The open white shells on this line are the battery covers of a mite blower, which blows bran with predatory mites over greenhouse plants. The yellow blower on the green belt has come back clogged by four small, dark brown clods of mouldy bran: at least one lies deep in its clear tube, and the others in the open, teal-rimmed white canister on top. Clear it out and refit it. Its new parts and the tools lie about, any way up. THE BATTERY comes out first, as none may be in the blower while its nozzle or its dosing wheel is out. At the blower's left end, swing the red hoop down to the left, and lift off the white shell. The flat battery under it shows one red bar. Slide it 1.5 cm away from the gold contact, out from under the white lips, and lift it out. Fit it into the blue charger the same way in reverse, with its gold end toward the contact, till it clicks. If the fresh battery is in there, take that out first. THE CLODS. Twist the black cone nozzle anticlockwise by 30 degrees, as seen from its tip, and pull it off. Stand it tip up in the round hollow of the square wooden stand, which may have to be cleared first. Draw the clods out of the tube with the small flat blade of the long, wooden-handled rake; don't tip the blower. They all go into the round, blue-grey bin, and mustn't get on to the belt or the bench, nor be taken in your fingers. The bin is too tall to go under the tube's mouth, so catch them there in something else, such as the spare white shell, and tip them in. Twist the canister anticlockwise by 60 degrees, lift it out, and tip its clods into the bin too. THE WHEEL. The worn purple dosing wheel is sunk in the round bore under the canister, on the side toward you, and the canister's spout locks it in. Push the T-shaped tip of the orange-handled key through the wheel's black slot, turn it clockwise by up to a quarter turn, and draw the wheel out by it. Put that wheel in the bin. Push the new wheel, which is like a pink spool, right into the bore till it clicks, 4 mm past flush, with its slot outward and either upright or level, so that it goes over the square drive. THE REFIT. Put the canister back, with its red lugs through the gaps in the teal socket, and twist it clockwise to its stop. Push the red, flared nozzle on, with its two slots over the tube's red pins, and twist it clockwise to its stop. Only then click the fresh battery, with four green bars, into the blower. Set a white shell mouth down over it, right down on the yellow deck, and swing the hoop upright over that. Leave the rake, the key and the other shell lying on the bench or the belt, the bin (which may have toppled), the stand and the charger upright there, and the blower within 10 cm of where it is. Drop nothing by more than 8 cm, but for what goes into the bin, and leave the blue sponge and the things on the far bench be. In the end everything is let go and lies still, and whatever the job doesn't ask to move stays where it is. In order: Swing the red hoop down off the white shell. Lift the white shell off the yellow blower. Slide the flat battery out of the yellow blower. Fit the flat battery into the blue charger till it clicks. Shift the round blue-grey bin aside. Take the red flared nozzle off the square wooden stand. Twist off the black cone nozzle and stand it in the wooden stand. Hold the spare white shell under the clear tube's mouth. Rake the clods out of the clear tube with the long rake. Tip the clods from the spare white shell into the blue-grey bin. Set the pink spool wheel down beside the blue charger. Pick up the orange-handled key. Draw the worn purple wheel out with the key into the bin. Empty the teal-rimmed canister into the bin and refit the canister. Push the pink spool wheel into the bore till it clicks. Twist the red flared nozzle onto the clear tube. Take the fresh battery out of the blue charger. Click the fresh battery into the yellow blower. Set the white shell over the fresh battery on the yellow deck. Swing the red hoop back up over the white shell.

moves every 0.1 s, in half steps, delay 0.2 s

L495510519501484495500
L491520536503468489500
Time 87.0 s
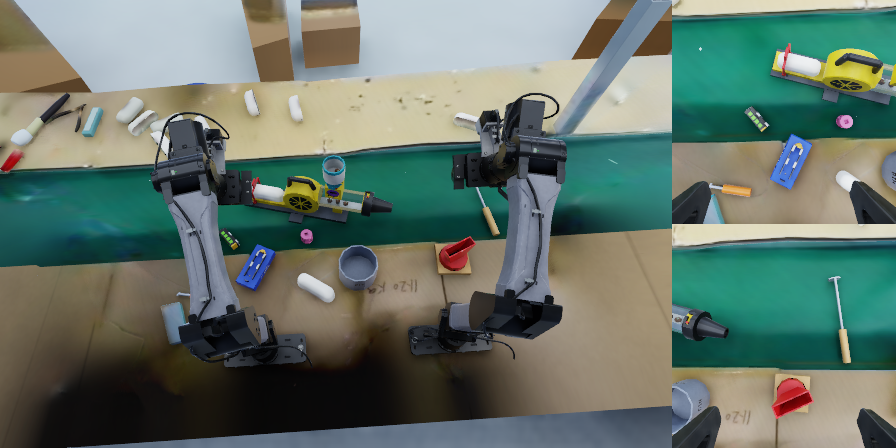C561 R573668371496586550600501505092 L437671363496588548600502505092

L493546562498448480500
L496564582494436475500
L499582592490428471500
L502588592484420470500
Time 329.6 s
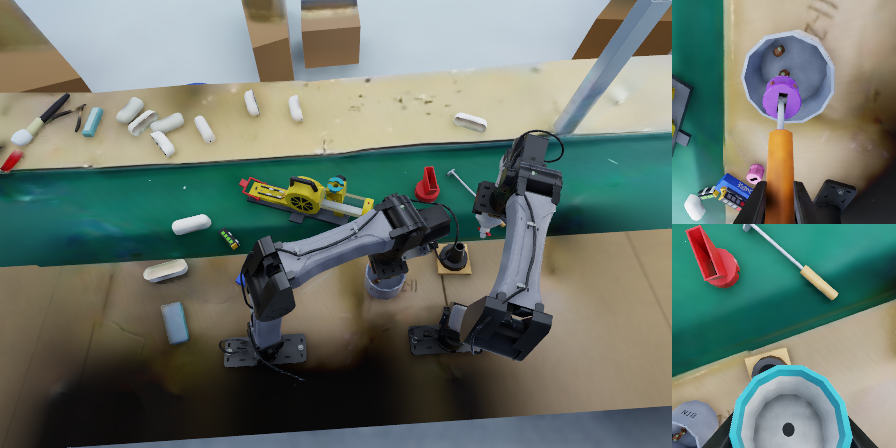C561 R586688361511593535596499471056 L520702333490598515527517405018

hold
hold
hold
hold
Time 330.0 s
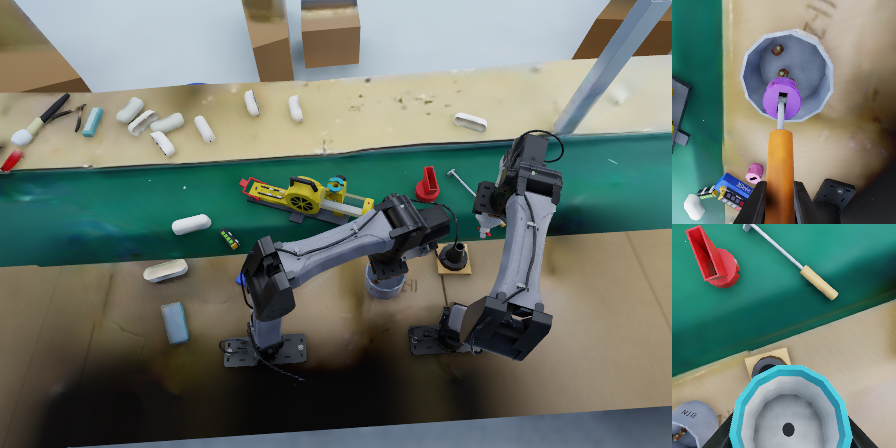C561 R586688361511593535596499471056 L520702332490598515527517405018

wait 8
L505518497
L510538494
L517562490
L525580487
L531578489
L535572488503500493490
L533556492504500491490
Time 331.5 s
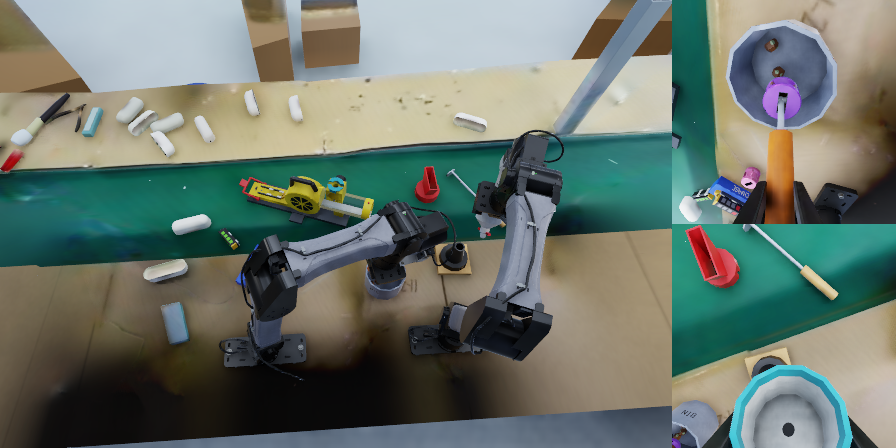C561 R586688361511593535596499471056 L519708332487598513526516405018

L527544495504498491490
L520538495505498492490
L517536494503500493490
L514534492
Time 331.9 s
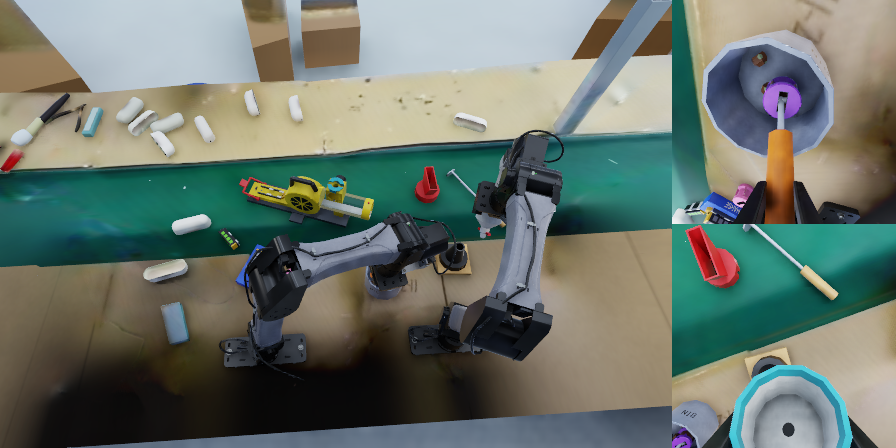C561 R586688361511593535596499471056 L522717331487598514526516405018

L514530492
L508526490
L505524490
L507522489496488498490
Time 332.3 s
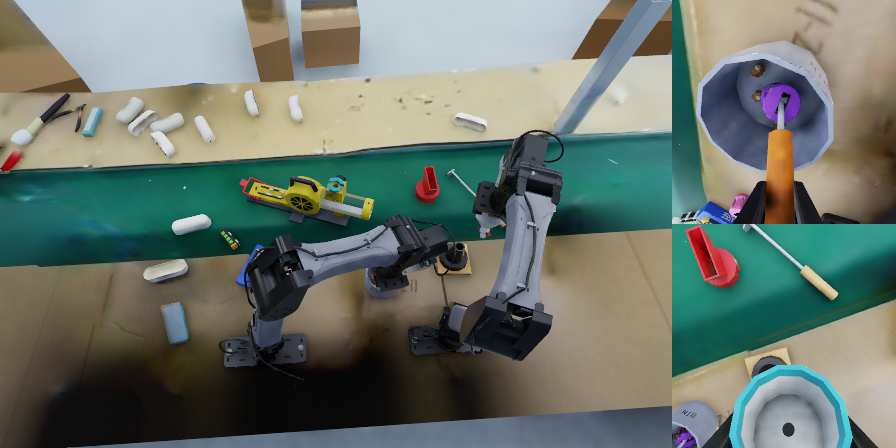C561 R586688361511593535596499471056 L523719332490598514526517405018

L507522489493478497490
L510520489488464496490
L511520487483454494490
L513520487478448495490
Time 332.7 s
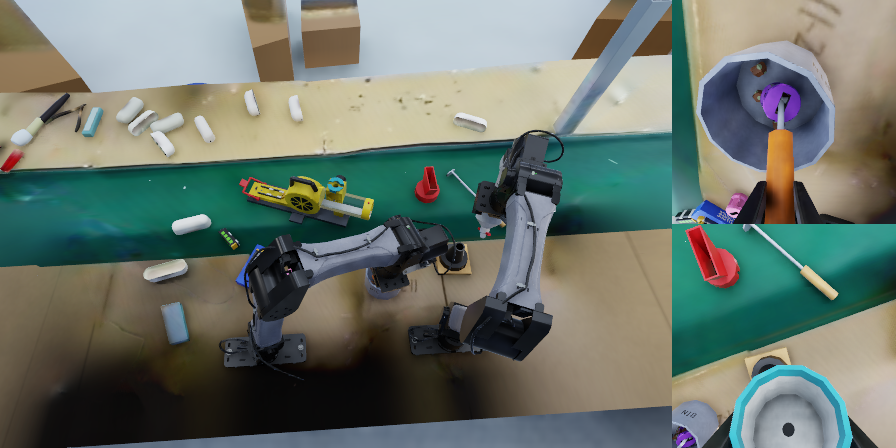C561 R586688361511593535596499471056 L523719331490598514531517406018

L512518486475444494490
L510518485474442495490
L506518483472442496490
L503518482473442498490
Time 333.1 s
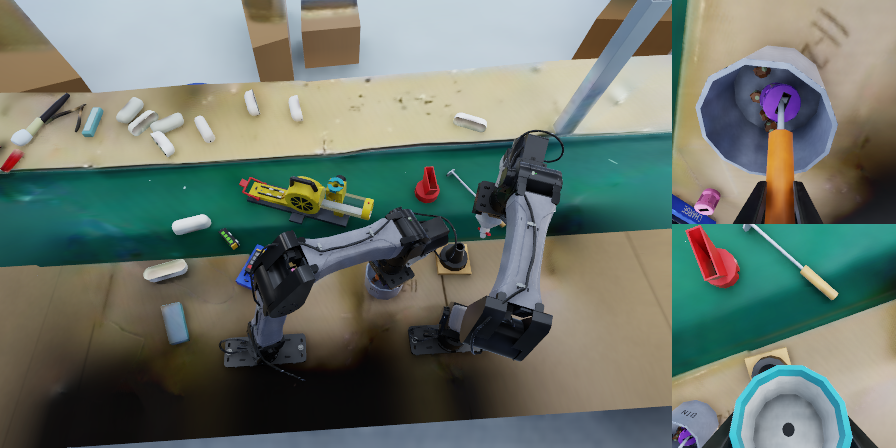C561 R586688361511593535596499471056 L525719332491599507549510413018

L505516481473442498490
L509516480473442498490
L510510482472442496490
L510510482472442496490
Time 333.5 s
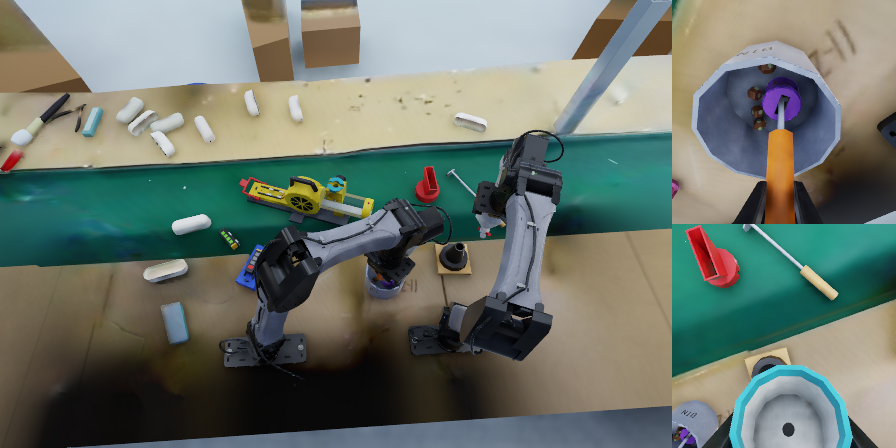C561 R586688361511593535596499471056 L525720332494600495570501429018

L510512482472442496490
L510512482472442496490
L511514484472442496490
L511516484471442494490
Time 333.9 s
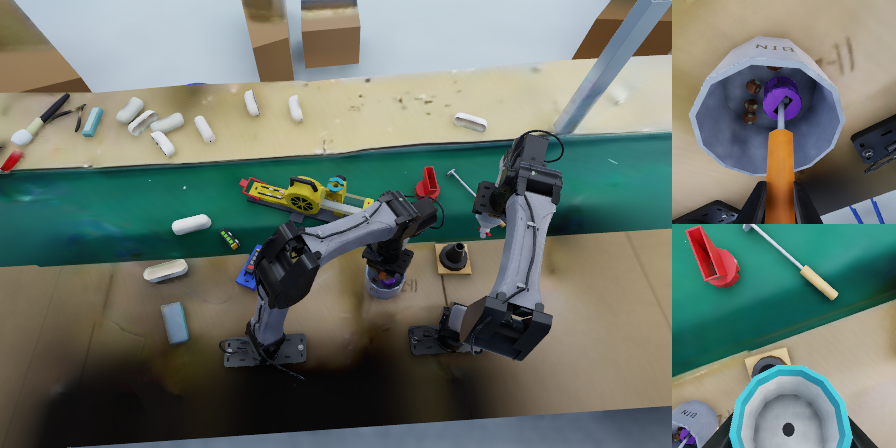C561 R586688361511593535596499471056 L526720332501599483588492454018

L511520487473442493490
L511520487473442493490
L510518485474444495490
L511518484474444495490
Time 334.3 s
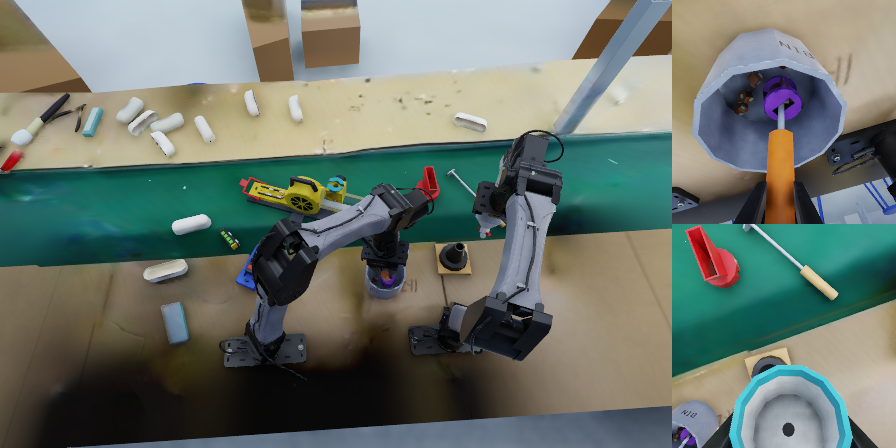C561 R586688361511593535596499471056 L527719333510596475597485481018

L510516485474444495490
L510516485474444495490
L511514487473444493490
L511514487473444493490
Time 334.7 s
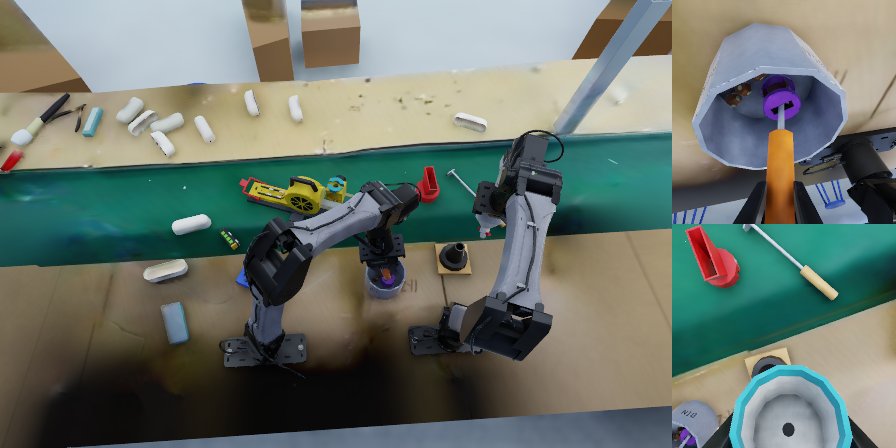C561 R586688361511593535596499471056 L527719334520593470598482509018

L511512487473444493490
L508512486474448495490
L508510486476454496490
L508510486482468497490
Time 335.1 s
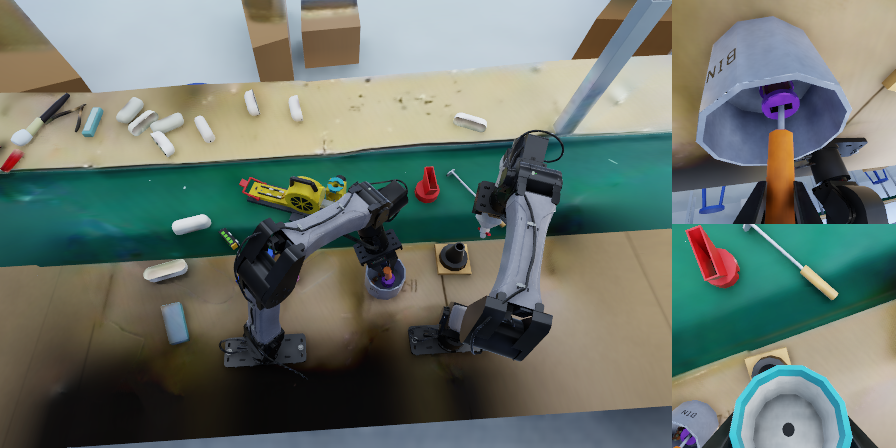C561 R586688361511593535596499471056 L528719335531590469592481534018

L507510484486482497490
L501498483490490499490
L499486482493494497490
L496472481495496499490
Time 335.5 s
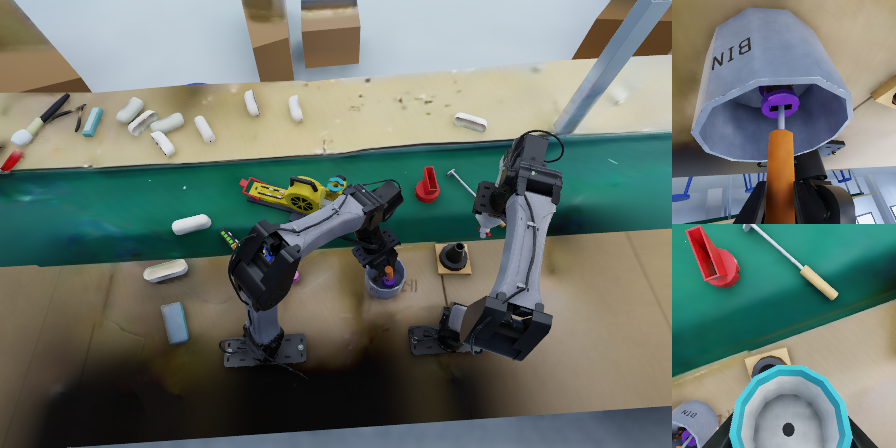C561 R586688361511593535596499471056 L529719335538587468584483551018

L496462481495496499490
L496440481496498498490
L501422486
L501418486
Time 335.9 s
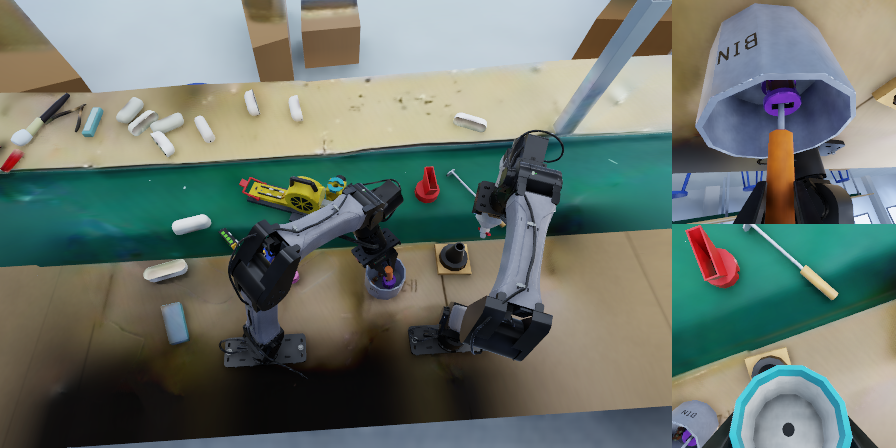C561 R586688361511593535596499471056 L528718334537587467584484553018

L499422482
L492446479493498500490
L491470477493498500490
L491488477493498500490
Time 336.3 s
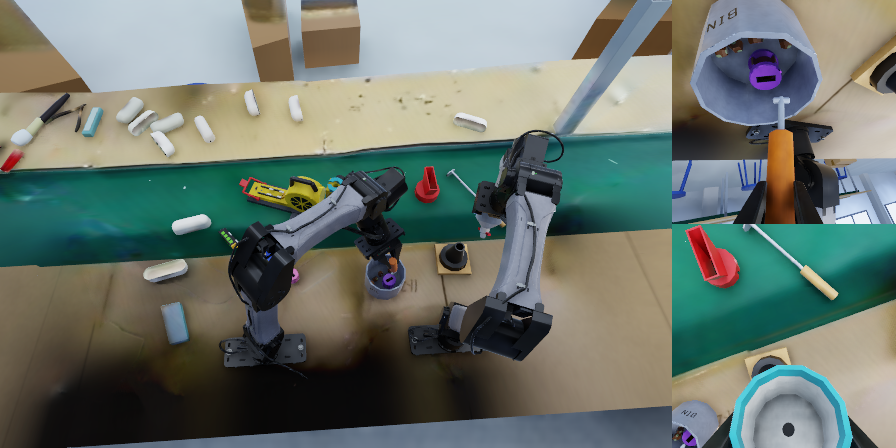C561 R586688361511593535596499471056 L530708336539587469583482552018

L492494479495498499490
L500500500500500500490
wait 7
L495488503504498502490
L491476508507498508490
L486476520529496513490
